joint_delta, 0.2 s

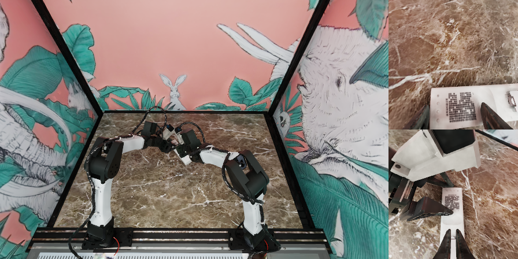R joints 38 112 73 -3 1 0, 421 18 85, 59 44 -67, 60 -80 0, 8. L joints -20 125 79 -5 34 22, 472 70 27, 34 -68 -65, -80 -57 17, 64. Camera -119 -57 880, 63 0 -77, 1 -100 0

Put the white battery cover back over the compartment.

R500540522437497497499 L500500500500500500499
